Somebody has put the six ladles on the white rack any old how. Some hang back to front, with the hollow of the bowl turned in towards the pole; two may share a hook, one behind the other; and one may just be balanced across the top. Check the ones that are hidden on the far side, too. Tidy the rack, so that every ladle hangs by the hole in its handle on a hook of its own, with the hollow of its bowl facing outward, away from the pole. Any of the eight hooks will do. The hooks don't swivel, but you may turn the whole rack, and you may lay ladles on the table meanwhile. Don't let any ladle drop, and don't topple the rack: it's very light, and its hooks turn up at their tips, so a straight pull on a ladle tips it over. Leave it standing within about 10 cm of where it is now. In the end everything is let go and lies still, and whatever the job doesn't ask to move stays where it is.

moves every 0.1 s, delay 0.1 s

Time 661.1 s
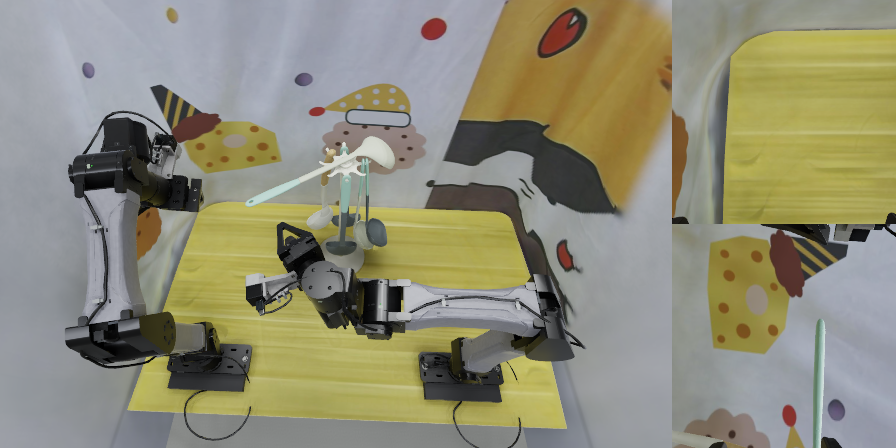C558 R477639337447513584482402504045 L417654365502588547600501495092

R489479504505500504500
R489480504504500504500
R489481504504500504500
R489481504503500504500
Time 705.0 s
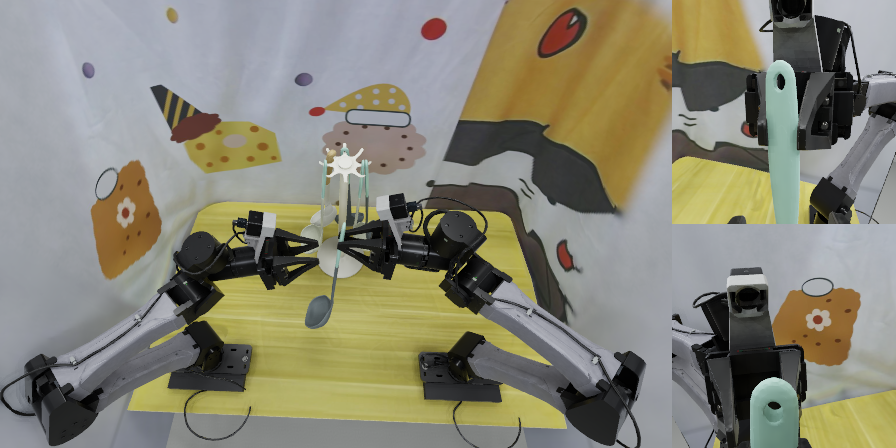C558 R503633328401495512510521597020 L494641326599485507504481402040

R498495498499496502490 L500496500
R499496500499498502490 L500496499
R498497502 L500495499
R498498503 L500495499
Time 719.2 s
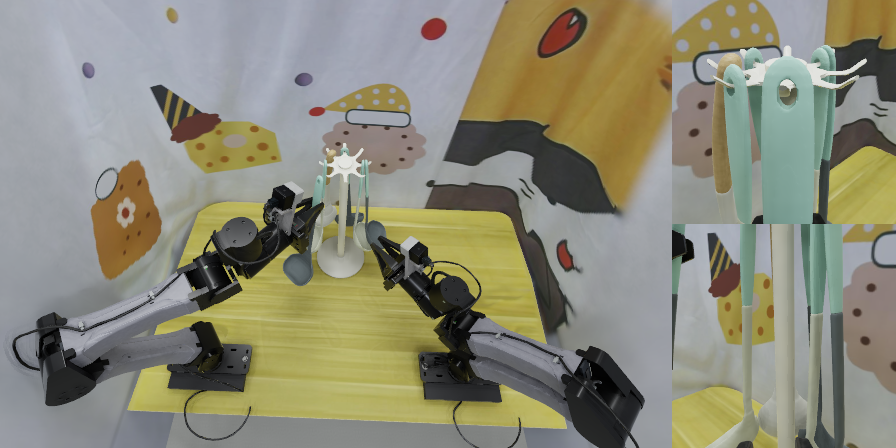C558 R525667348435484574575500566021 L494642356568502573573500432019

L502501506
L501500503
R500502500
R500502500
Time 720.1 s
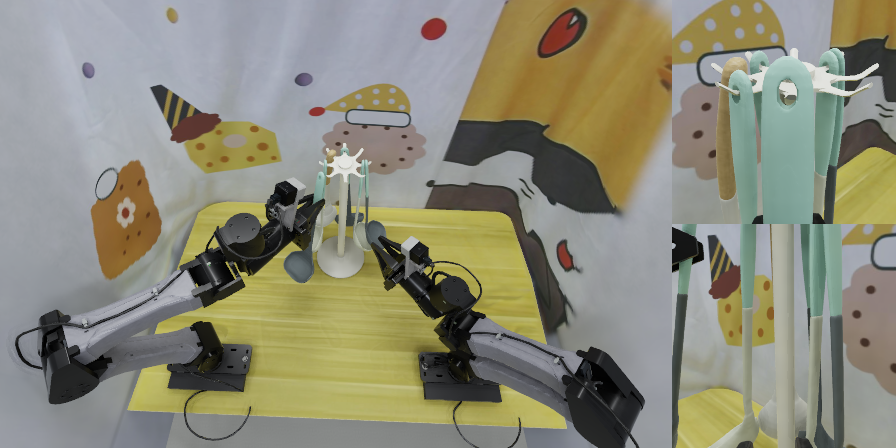C558 R525667348435483574575500566021 L494642358567502574574500433019

R500503501 L501502499
R500503501
R500503501 L501502500
R499503500 L501502500
R499503500 L501502500
R499503500 L500502500
R499503500
R499503500
R500503501
R500503501 L501502499
R499503500 L501502499
R499503500
R499503500
R500503501
R500503501
R500503501
R499503500
R499503500 L501501497
R499503500 L501500494500501500490
R499503500 L501501497
R499503500 L501502500
R499503500 L500502501
R499503500 L500502501
R499503500
R500503501 L500502500
R500503501 L500502500
R499503500
R499503500
R499503500 L500502500
R500503501
R499503500
R499503500
R499503500 L500502500
R500503501 L500502500
R500503501
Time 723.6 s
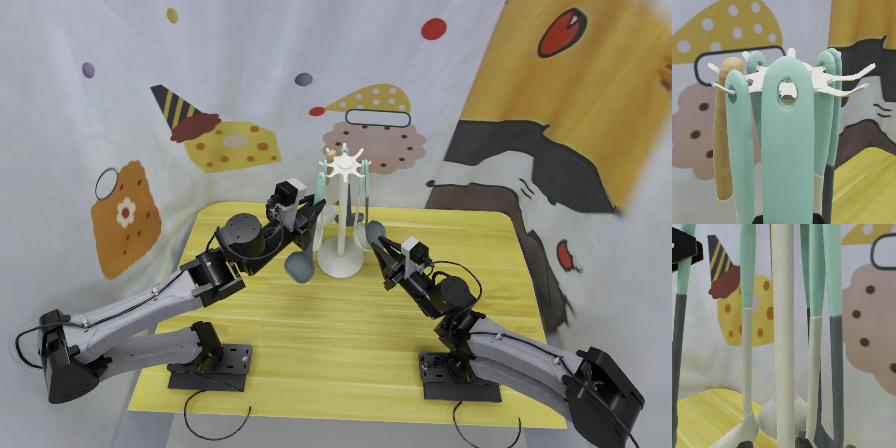C558 R525667348435483574575500566021 L495642358568502573573500432019

R499503500 L500502500
R499503500 L500502500
R499503500 L500502500
R500503501
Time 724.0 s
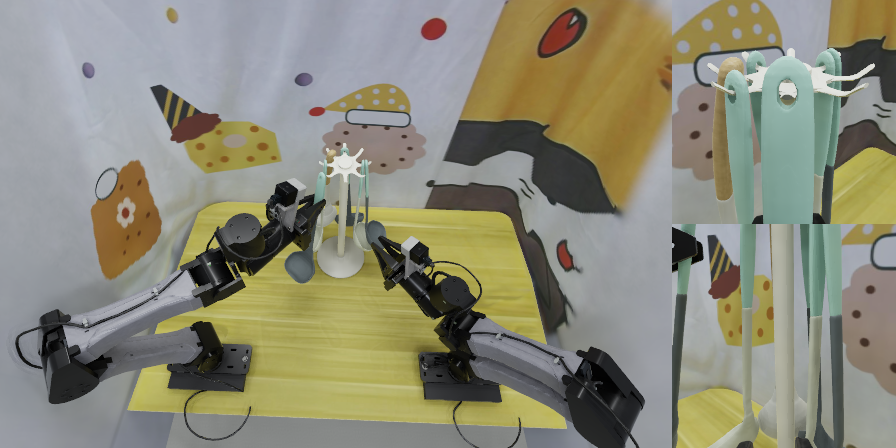C558 R525667348435483574575500566021 L495642358568502573573500432019

R499503500
R499503500
R499503500
R500503501
R500503501
R499503500
R499503500
R499503500 L501501502500499501490
R499503500 L502501504
R499503500 L504502506499498502490
R500503501 L505502508499498502490
R500503501 L503499507
R499503500 L503496506500498501490
R499503500 L502495507
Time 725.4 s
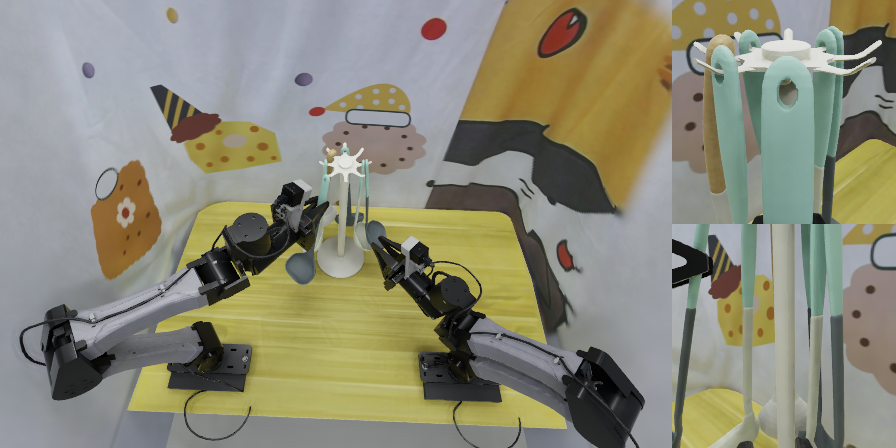C558 R525667348435483574575500566021 L497645359568505573573501432019

R499503500 L502495507
R500503501 L503497507499498502490
R499503500 L503499507499498502490
R499503500 L502498506
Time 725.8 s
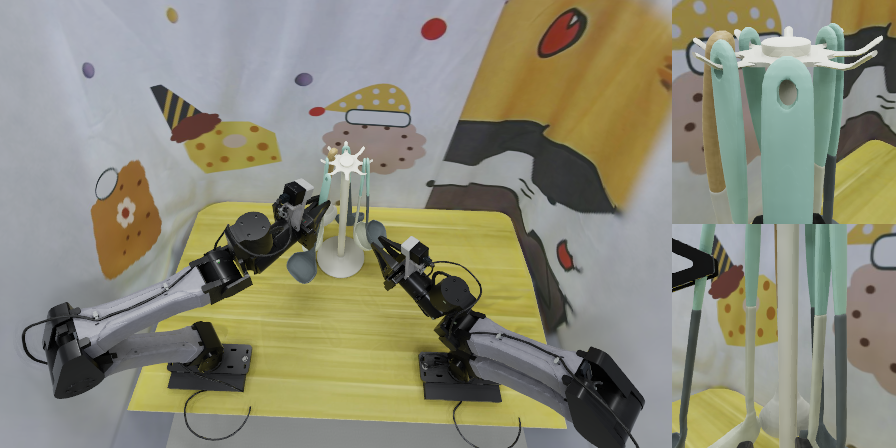C558 R525667348435483574575500566021 L497645360568505574574501432019

R499503500 L501498505
R500503501 L500496504
R500503501 L499494504
R499503500 L499494503
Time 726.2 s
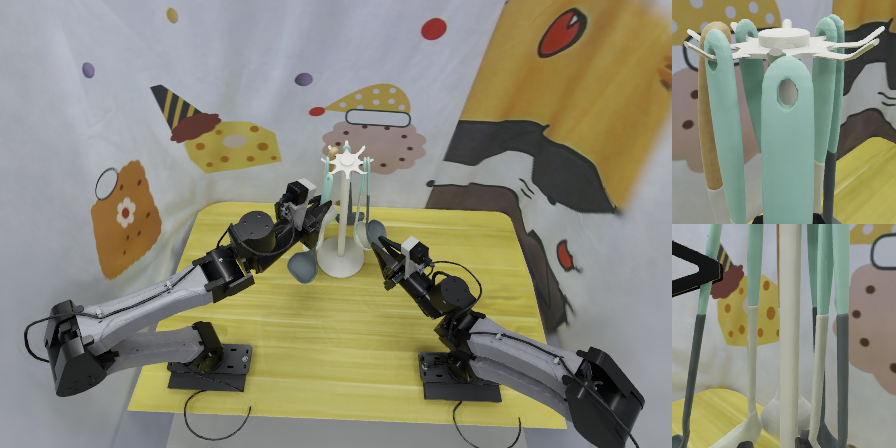C558 R525667348435483574575500566021 L498646360567506574574501432019

R499503500 L499494503
R499503500 L499494503
R500503501 L499494503
R499503500 L499494503
R499503500 L500494503
R499503500 L500495502
R500503501 L499495501
R500503501 L499495501
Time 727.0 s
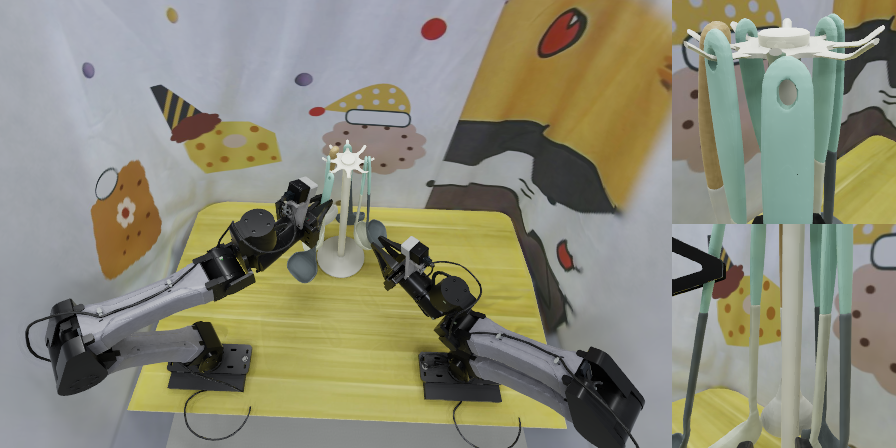C558 R525667348435483574575500566021 L498646361567507574574502433019

R499503500 L499495501
R499503500 L499495501
R499503500 L499495501
R500503501 L499495501
R499503500 L499495501
R499503500 L498495501
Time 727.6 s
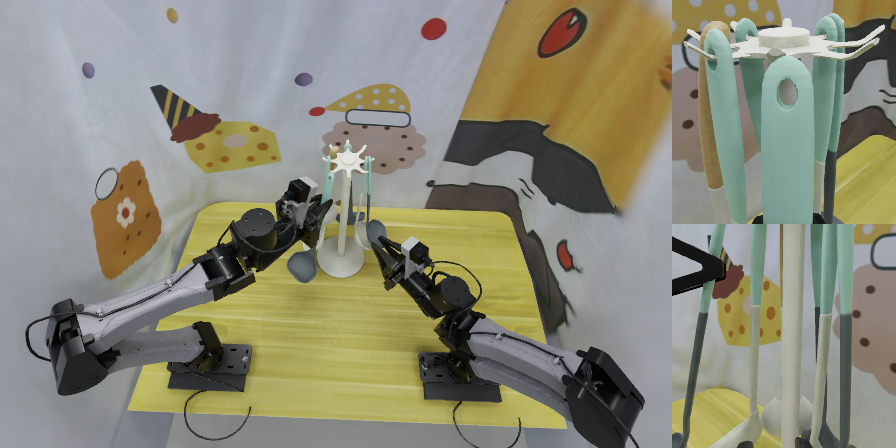C558 R525667348435483574575500566021 L498646361567508574574502433019

R499503500 L498496501
R500503501 L499496500
R500503501 L499496500
R499503500 L499496500
R499503500 L499496500
R499503500 L499496500
R499503501 L497494498
R499503500 L496493496502500498490
R499503500 L494492494502500497490
R500503501 L492490491503501497490
R500503501 L490488488503501496490
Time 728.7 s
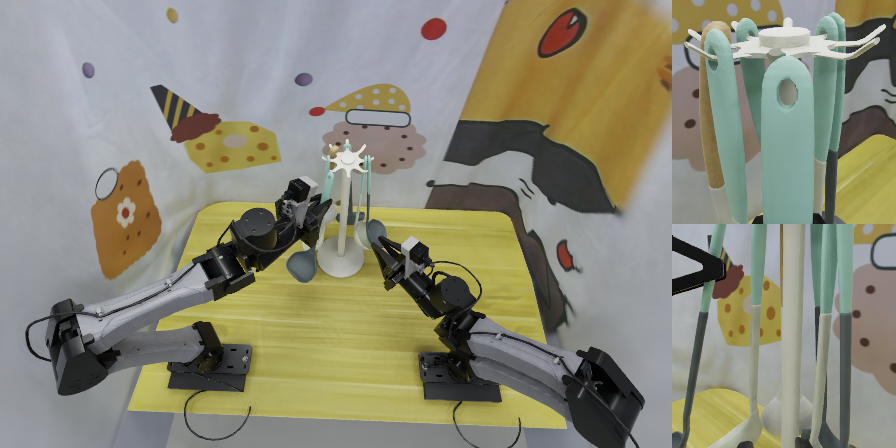C558 R525667348435483574575500566021 L498646361567508574574502433019

R499503501 L490488486504502495490
R499503500 L492493488503502497490
R499503500 L495502489501502499490
R499503500 L497508489500502500490
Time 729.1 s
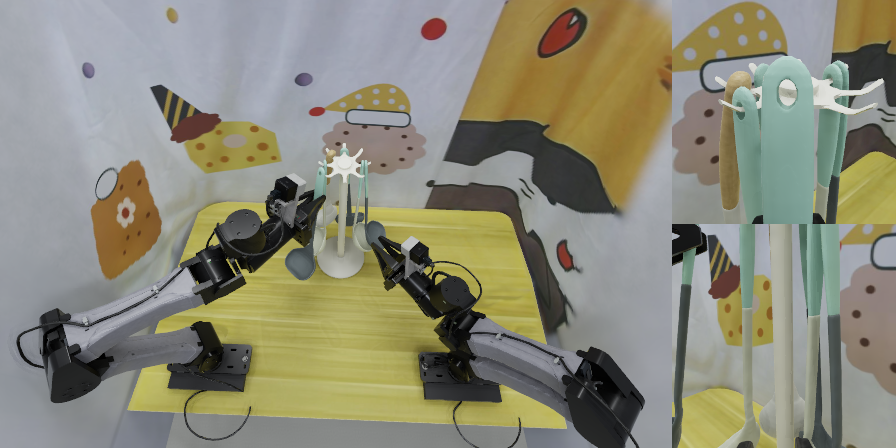C558 R525667348435483574575500566021 L495639359567501574574500433019

R499503500 L497510488500503500490
R500503501 L497512487500503501490
R500503501 L499515490499503501490
R499503500 L501516492499503502490
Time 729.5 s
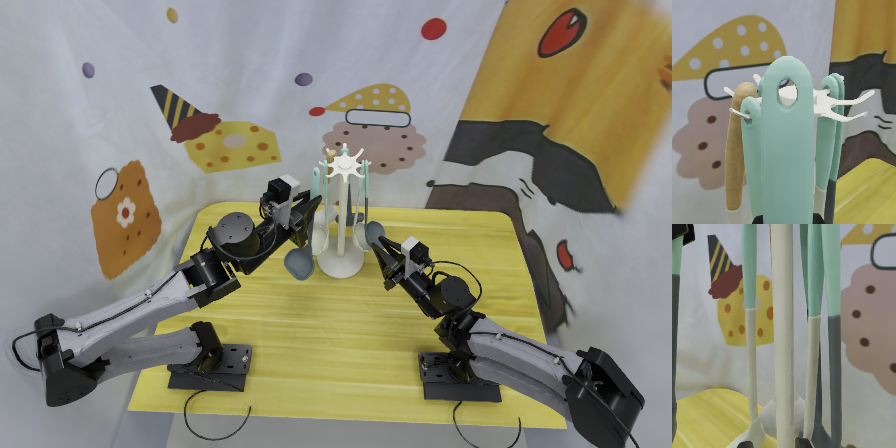C558 R525667348435483574575500566021 L493637357567498574574499433019

R499503500 L502517494498502503490
R499503500 L502517494498502503490
R500503501 L502516494498502502490
R499503500 L502516495499502502490
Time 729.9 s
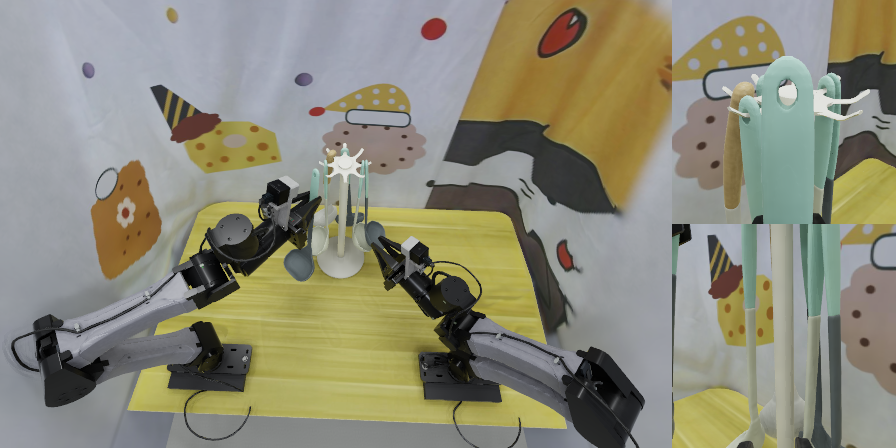C558 R525667348435483574575500566021 L493637356567498574574499433019

R499503500 L502516495499502502490
R499503500 L502516495498502502490
R500503501 L502515495499502502490
R500503501 L502515495499502502490
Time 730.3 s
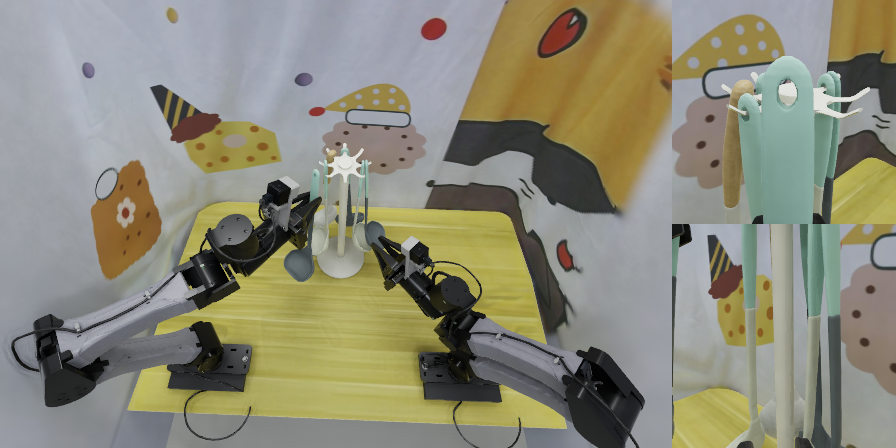C558 R525667348435483574575500566021 L493638356567498574574499433019

R499503500 L501515495499502502490
R499503500 L502515495499502502490
R499503500 L502515495499502502490
R499503500 L502515495499502502490
R499503500 L502515495499502502490
R500503501 L501515495499502502490
R500503501 L501512496499502502490
R499503500 L501505497
R499503500 L501502497
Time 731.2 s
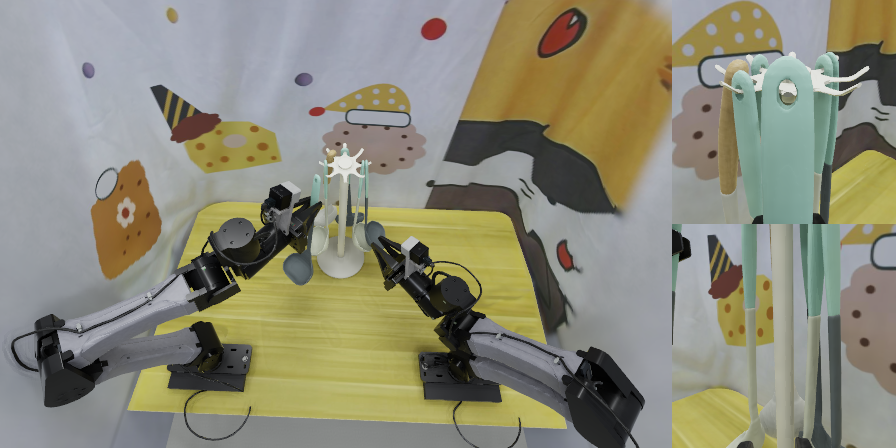C558 R525667348435483574575500566021 L493641356568500573573500432019

R499503500 L501502497
R500503501 L501502497
R499503500 L501502497
R499503500 L501502498
R499503500 L501503499
R500503501 L501502499
